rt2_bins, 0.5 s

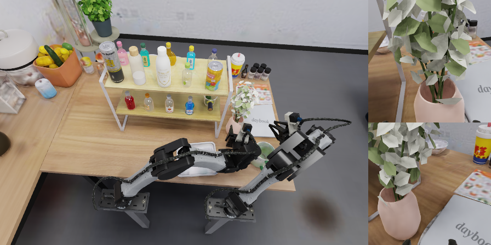R 338 -406 182, 76 61 -24, 62 -78 -1, 30. L 317 -253 158, 99 -8 -13, -9 -99 -8, 65. Camera -193 -22 932, 56 2 -83, 7 -100 3

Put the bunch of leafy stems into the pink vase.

0 128 128 128 128 128 128 173 128 129 129 128 131 127 74
